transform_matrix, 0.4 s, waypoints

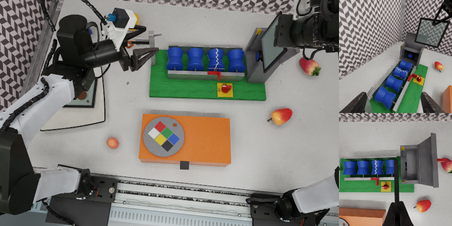R 394 -191 301, 51 9 -85, 7 -100 -7, 5. L 375 139 260, 53 -83 -17, -84 -54 4, 70. Camera -11 50 799, 33 2 -94, 10 -99 1
right matrix: 0.854 0.072 0.514 0.394 0.028 -0.995 0.093 -0.191 0.519 -0.065 -0.852 0.301; gripper: 0.005
left matrix: 0.120 -0.841 0.528 0.375 -0.120 -0.540 -0.833 0.139 0.985 0.037 -0.166 0.260; gripper: 0.070

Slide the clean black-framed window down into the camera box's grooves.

right matrix: 0.856 0.064 0.513 0.462 0.048 -0.998 0.044 -0.197 0.515 -0.014 -0.857 0.291; gripper: 0.000
left matrix: 0.054 -0.898 0.437 0.392 -0.101 -0.440 -0.892 0.104 0.993 0.004 -0.114 0.259
